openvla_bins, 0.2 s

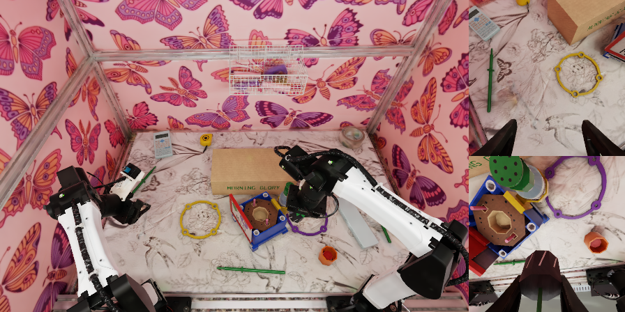R 186 163 740, -6 57 82, 96 25 -10, 40. L -283 134 751, 35 7 93, 85 40 -35, 68. Camera 880, -1 -64 -77

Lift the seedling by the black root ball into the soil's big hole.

105 121 140 125 106 91 106 128 128 128 128 128 128 188
